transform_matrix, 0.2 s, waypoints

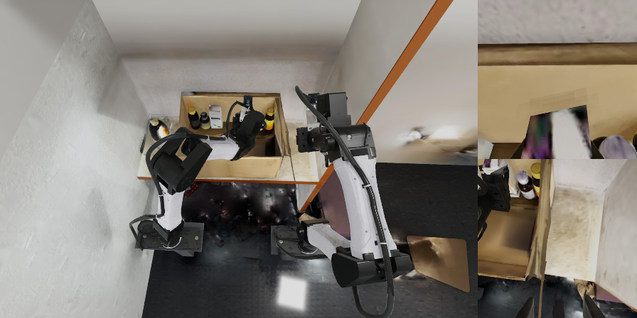R 247 -188 643, 55 9 -83, 16 -99 0, 36. L 454 -13 482, 93 1 -37, 1 -100 -1, 38. Camera -154 -14 1269, 46 3 -89, 4 -100 -1
right matrix: 0.821 0.164 0.546 0.247 0.134 -0.987 0.094 -0.188 0.554 -0.005 -0.832 0.643; gripper: 0.036
left matrix: 0.373 0.007 0.928 0.454 -0.010 -1.000 0.012 -0.013 0.928 -0.014 -0.373 0.482; gripper: 0.038

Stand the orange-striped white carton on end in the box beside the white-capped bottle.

right matrix: 0.821 0.163 0.547 0.248 0.133 -0.987 0.094 -0.188 0.555 -0.005 -0.832 0.643; gripper: 0.035
left matrix: 0.352 0.009 0.936 0.459 0.003 -1.000 0.008 -0.016 0.936 0.000 -0.352 0.484; gripper: 0.000
